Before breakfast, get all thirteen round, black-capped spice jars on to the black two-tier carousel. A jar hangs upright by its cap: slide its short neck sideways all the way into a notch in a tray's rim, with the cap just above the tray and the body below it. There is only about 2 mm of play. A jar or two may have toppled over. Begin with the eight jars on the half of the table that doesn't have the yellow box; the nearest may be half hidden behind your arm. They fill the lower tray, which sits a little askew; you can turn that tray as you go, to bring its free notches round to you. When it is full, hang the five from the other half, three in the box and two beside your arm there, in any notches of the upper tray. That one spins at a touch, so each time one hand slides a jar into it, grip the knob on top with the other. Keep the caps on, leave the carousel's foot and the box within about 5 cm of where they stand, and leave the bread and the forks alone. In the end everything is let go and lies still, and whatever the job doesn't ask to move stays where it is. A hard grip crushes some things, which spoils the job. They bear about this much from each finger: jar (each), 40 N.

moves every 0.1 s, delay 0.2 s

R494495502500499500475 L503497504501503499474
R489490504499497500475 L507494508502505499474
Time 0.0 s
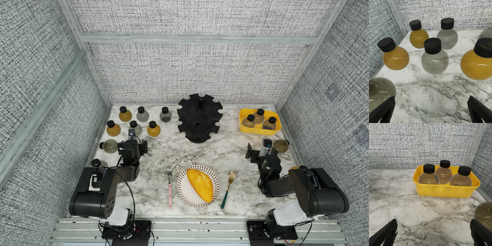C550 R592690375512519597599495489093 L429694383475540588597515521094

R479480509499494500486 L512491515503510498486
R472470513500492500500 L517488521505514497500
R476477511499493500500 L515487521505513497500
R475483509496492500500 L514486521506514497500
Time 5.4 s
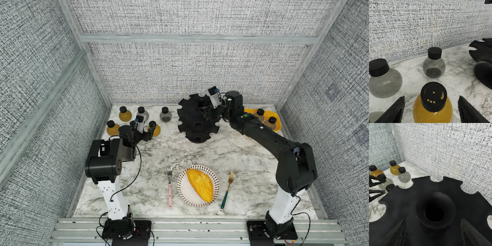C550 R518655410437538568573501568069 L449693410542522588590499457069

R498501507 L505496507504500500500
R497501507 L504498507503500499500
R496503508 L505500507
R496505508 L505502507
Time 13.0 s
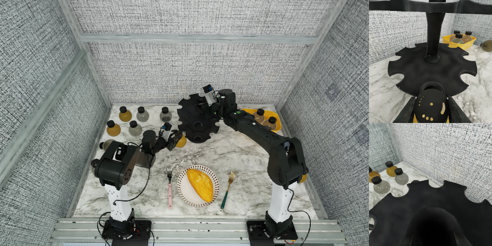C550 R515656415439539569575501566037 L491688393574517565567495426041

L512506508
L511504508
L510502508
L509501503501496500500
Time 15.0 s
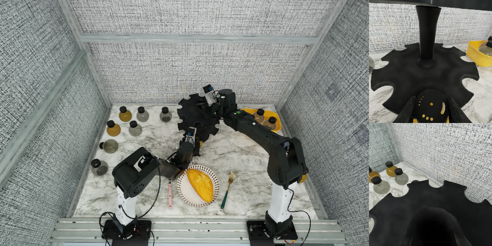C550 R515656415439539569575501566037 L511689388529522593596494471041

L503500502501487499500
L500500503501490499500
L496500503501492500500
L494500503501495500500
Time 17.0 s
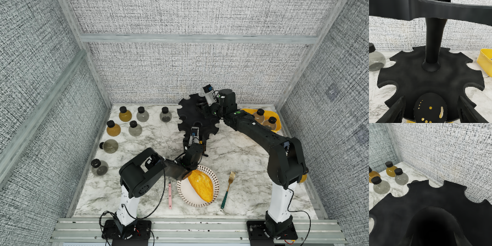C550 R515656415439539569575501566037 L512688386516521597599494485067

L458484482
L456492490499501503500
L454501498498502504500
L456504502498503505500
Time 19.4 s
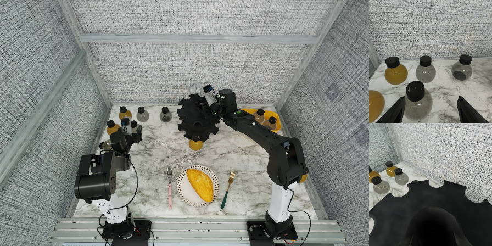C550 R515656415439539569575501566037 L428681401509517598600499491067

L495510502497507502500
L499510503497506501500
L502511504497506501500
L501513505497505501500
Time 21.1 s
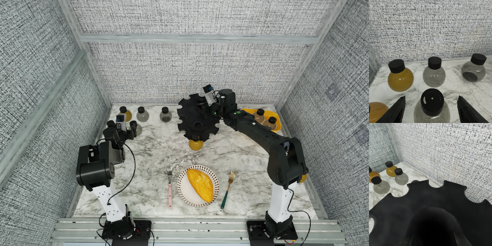C550 R515656415439539569575501566037 L422685408515517597599501485067

L501504498
L501503498
L500502499
hold
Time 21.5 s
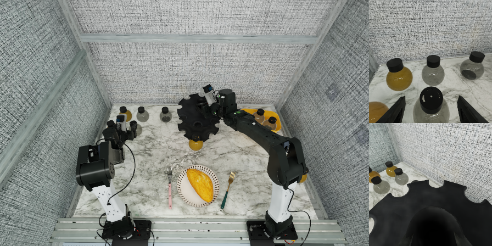C550 R515656415439539569575501566037 L423686407516519597599501483067

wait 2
L500506504
L500511509
L501515513
L501513515
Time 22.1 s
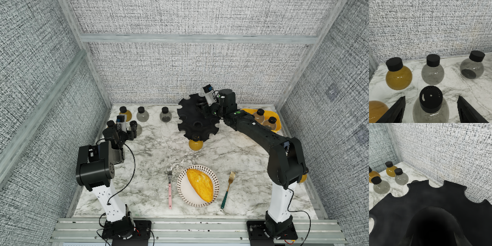C550 R515656415439539569575501566037 L422689408516521596599500483067

L501504515504499501500
L500496513505499501500
L501495512505499501500
L502496512504499501500
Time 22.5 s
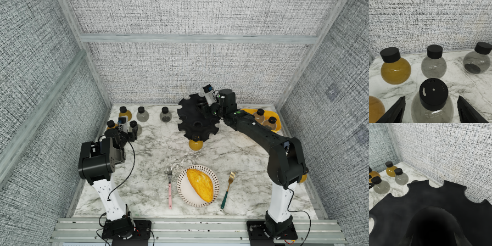C550 R515656415439539569575501566037 L422694410516522596599499483067

L503499512504499501500
L503501512503499501500
L503501512503499500500
L502498511503499500500
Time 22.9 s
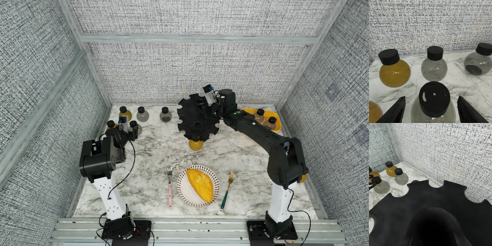C550 R515656415439539569575501566037 L422695412517522596599499483067

L501496509504499501500
L501495507504499501500
L501495506503499500500
L502495506503499500500
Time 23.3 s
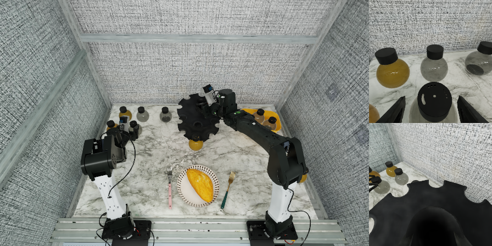C550 R515656415439539569575501566037 L422696413517521596598500483067

L502495506503499500500
L501496505
L500498504
L499499502
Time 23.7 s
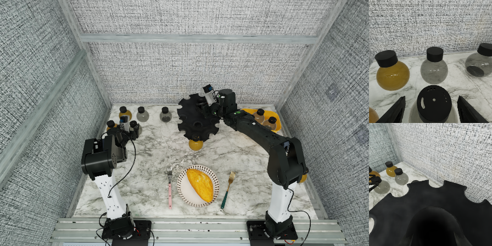C550 R515656415439539569575501566037 L423695414517519597599501483067

hold
hold
hold
hold
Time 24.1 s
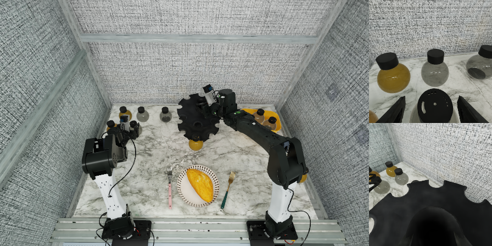C550 R515656415439539569575501566037 L423695414516518597599501484067

L501500500500500500495
L501500500500500500495
L500500500500500500490
L500500499500500500490
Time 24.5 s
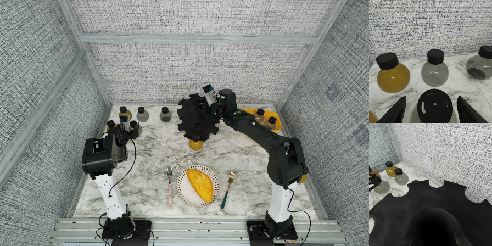C550 R515656415439539569575501566037 L423695414516518597599500484062

L500500499500500500490
L500500499500500500490
L500500499500500500490
L500500499500500500490
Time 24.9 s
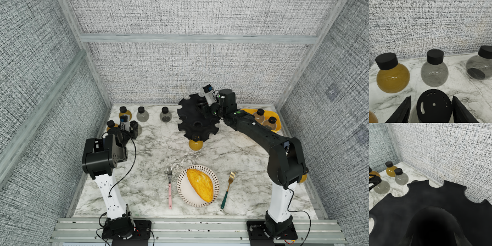C550 R515656415439539569575501566037 L423694414516518597599500484047

L500501499499500500491
L500501499499500500494
L500501499499500500495
L500501499499500500495
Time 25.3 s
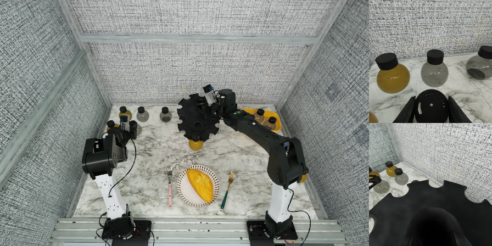C550 R515656415439539569575501566037 L423694414516518597599500484041

L500501499499500500505
L502494498499501500500
L505486497499503500500
L519483491499507500500
L531479486500511500500
L535480485501512500500
L541486483501515499500
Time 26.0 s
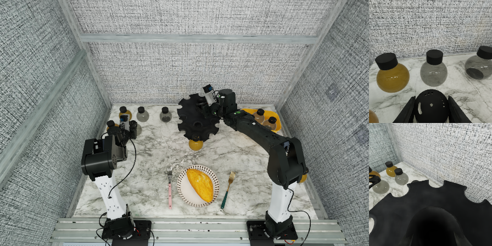C550 R515656415439539569575501566037 L427691412520520596598499480041

L542491481501517499500
L546493478500519499500
L549490478501521499500
L550487478502522500500
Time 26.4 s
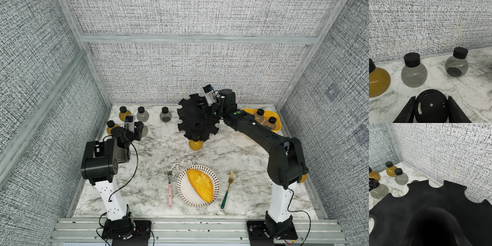C550 R515656415439539569575501566037 L437691408531521593595497468041

L546487479503521500500
L546489477503521500500
L546490476502522500500
L545490477502521500500
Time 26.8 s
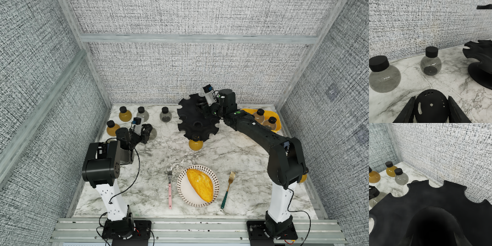C550 R515656415439539569575501566037 L452689402550520584586495450041

L545490477503521500500
L546493475503521499500
L547496473502521499500
L547497476502519499500
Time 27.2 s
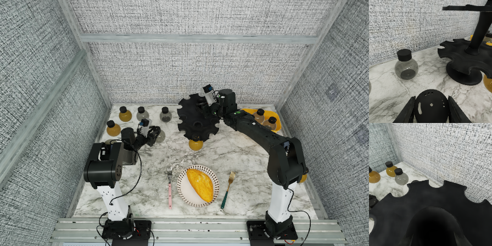C550 R515656415439539569575501566037 L464689398564519575577494436041

L543498481503517499500
L537499485503514500500
L530501488503511500500
L522502492503509500500
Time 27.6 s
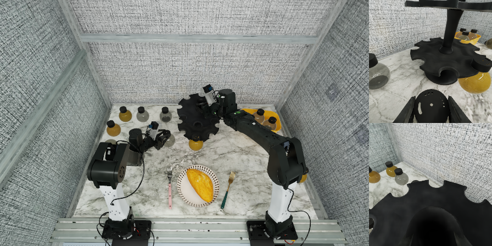C550 R515656415439539569575501566037 L478689392576518562564493424041

L517500498503506500500
L514497503503504500500
L513494506504503500500
L512493508504502500500
